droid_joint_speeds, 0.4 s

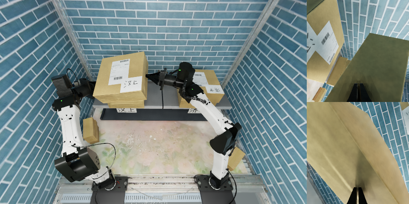R joints 32 113 123 -7 -45 112, 408 88 476, 23 97 4, -34 12 -93, 2. L joints 26 87 95 -31 57 -81, 416 346 420, 82 -54 -21, 28 4 96, 3. Camera -103 70 881, 64 -2 -77, -1 -100 2

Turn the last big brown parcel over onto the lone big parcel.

[0.05, 0.46, 0.54, 0.09, 0.53, 0.00, 0.97, -0.12, 1.01, 1.34, -0.98, 0.05, 1.15, 0.96]
